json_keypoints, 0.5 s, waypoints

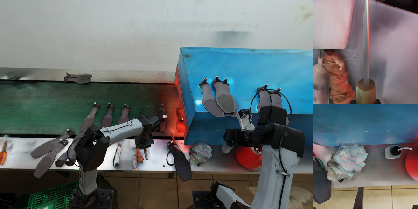R 187 -356 314, 47 -1 -88, -3 -100 0, 92. L 252 57 67, -1 1 -100, 28 -96 -1, 17. Camera -109 2 856, 67 -1 -75, 0 -100 2
{"right": {"points": [130.7, -355.0, 420.2, 188.6, -300.4, 314.3, 184.9, -412.5, 313.9]}, "left": {"points": [253.6, 56.0, 186.5, 257.2, 39.1, 66.3, 246.7, 74.8, 66.7]}}

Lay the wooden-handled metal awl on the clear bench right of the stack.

{"right": {"points": [130.5, -355.0, 420.1, 188.6, -300.4, 314.3, 184.9, -412.5, 313.9]}, "left": {"points": [247.9, 105.7, 187.5, 248.8, 95.0, 67.3, 243.0, 119.2, 67.7]}}
